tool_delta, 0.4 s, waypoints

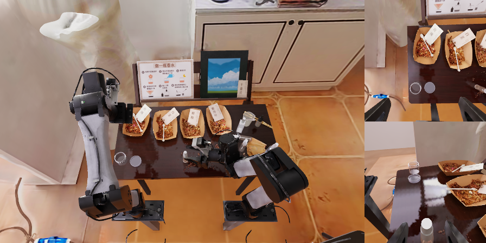R 9 844 369, -95 23 20, 20 1 98, 49. L -248 643 431, -1 88 47, 100 2 0, 92. Camera 940, -2 85 53, 100 2 0

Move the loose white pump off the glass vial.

R489501507501500498489
